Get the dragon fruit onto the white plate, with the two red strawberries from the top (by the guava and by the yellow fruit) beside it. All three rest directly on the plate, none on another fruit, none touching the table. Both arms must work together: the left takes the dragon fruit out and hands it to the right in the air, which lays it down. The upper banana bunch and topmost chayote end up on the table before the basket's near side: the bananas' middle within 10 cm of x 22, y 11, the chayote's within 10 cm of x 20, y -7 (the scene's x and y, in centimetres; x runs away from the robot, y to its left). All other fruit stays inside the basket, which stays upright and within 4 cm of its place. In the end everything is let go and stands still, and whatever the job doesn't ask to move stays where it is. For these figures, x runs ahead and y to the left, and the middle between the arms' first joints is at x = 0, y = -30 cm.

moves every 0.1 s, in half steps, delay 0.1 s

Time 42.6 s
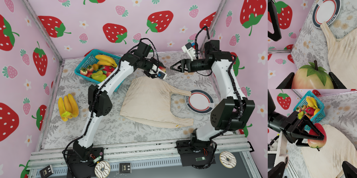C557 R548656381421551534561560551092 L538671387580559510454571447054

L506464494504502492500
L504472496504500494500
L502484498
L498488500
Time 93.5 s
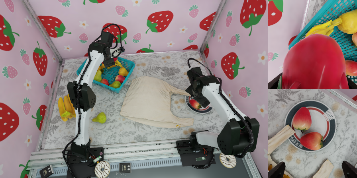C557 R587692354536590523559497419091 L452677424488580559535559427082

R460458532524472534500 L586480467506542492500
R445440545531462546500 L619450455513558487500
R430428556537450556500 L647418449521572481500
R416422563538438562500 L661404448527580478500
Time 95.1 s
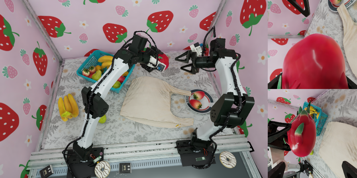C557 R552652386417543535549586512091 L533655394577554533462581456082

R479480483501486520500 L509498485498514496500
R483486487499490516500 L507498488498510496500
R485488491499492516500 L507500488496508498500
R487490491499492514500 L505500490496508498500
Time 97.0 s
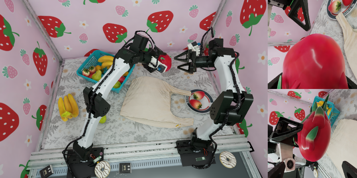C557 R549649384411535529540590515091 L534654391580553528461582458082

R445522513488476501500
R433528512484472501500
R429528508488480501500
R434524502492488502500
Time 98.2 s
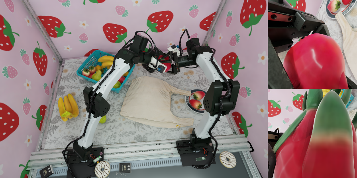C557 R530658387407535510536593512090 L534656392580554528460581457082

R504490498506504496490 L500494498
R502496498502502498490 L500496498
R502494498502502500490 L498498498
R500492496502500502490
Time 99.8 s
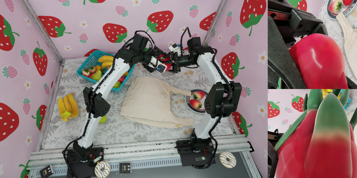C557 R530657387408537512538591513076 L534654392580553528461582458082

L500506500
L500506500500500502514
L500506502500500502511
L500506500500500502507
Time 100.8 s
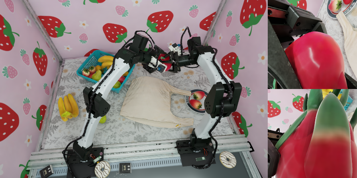C557 R529657387407536511537592513076 L534655392580553528460582458092

R502504504 L406434458
R528510506508512492500 L404426456
R548518503513520485500 L418424459502506494500
R580532495520534467500 L458442465504508492500
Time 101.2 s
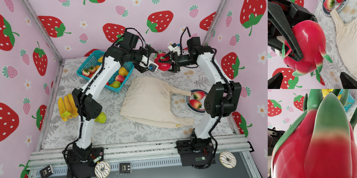C557 R531658387407535514537592515076 L518647389577556530460580455092

R605536490529544452500 L486464473502510492500
R629544488534552436500 L501478480502510492500
R647556493533556424500 L505482482502508492500
R659572492525556413500 L507480484502508492500
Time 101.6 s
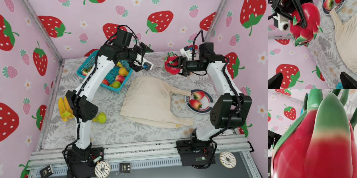C557 R548661383422549539558579517076 L515647387577557529459579455092

R669582490518556407500 L507470486505508490500
R675590483506554402500 L505462488507506490500
R682592473498554402500 L504464492509504491500
R683594461488552405500 L502470496508502494500
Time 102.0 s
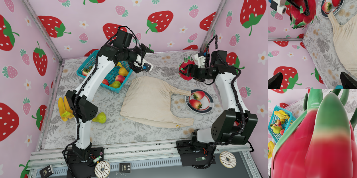C557 R571672380458570558587549504076 L516645385579555527459580456092

R681596451481552411500 L502482500506502496500
R672600438477550422500
R663600428476550432500 L502506504
R639594420481546449500 L502506506
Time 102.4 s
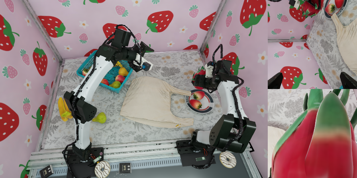C557 R593688371496584554597517481076 L516642385580553528461582458092

R617582421488542461500 L502506506
R588558439496534470500 L502506504
R567540456499528476500 L502510504
R547518477501520480500 L502514504
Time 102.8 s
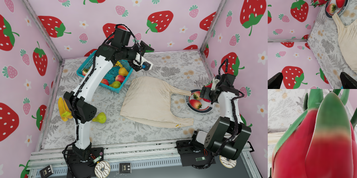C557 R605701360512587548593506465076 L516641385581552528461583459092

R537506486501514482500 L502514504
R529500492499512484500 L502514504
R525500489497510486500 L502514504
R523502487497512488500 L502512504
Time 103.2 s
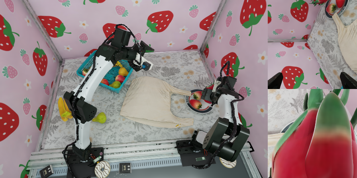C557 R607701360515586550593505463076 L516641385581552528461582459092

R523504487497512488500 L500510502
R519504487497510490500 L500506502
R515504491496508492500
R510502495496506494500
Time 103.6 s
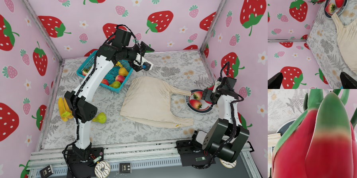C557 R609701359520585548592501461076 L516642385580553528461582459092

R506500496
hold
hold
hold
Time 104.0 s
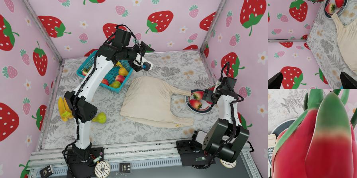C557 R610701359523585547591498459076 L516642385580553528461582459092

hold
R498516500
R498530500
R498550500
R500558504
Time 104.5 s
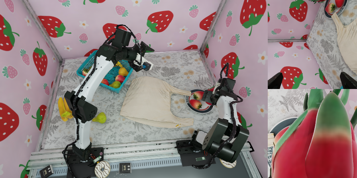C557 R610705358522586546591499459076 L516643385580553528461582459092

R502558508
R503554512
R505538514506500498500
R507528516506500498500
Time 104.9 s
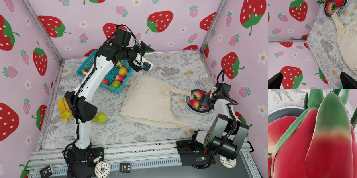C557 R609715357522587545591499458076 L516643385580553528461582458092

R505514514
R503508510
R502504506502498500516
R500506504500498500516
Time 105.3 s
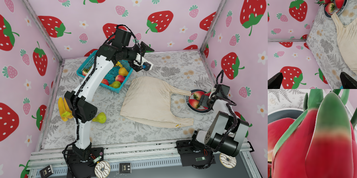C557 R610716358523585547591499458080 L516643385580553528461582458092

R498506502500498502510
R496508500
R491490487
R485470477
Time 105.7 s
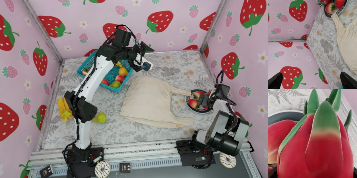C557 R610716359523585548591499458091 L516643385580553528460582458092

R480436465
R477412457
R478392461
R480386463494498504500
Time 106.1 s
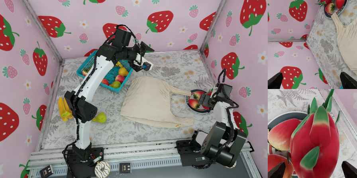C557 R608704355524582551591499458091 L516643385580553528460582458092

R480408463490498505500
R482430463488498507500
R484466467488498507500
R486484473490498505500
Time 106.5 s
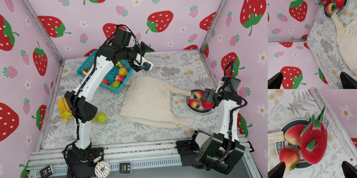C557 R607690353524583550591499458091 L516643385580553528460582458092

R487494481492498504500
R491492487
R494488492
R498486494
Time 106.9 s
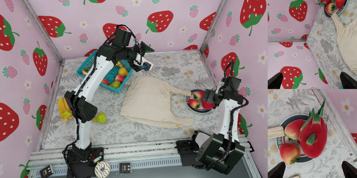C557 R606691351522586547591499458091 L516643385580553528460582458092

R498486496
R498490498
R498496500
hold
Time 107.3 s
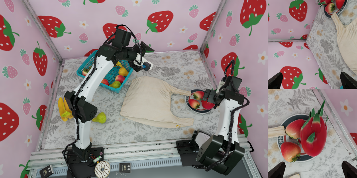C557 R606689350522585547591499458091 L516643385580553528460582458092

hold
hold
hold
hold
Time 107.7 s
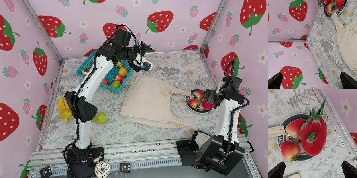C557 R606689350522585547591499459091 L516643385580553528460582458092

hold
hold
hold
hold
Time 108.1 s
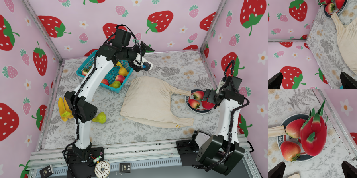C557 R606689350522585547591499459091 L516643385580553528460582458092

hold
hold
hold
hold
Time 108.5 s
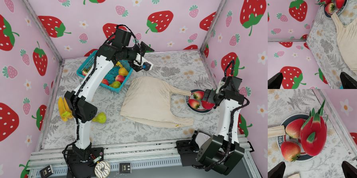C557 R606689350522585547591499459091 L516643385580553528460582458092

done
